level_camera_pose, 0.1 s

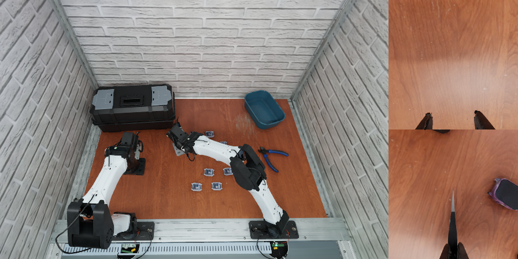R -41 936 533, -12 85 51, 92 -10 38, 9. L -239 889 379, -1 98 19, 100 2 -3, 39. Camera 987, 1 83 56, 100 -1 0
R490734383488585551592490538009 L440722345499598519600502497039

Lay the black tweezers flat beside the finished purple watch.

R491728390472581552579489560004 L440722345499598519600502497040
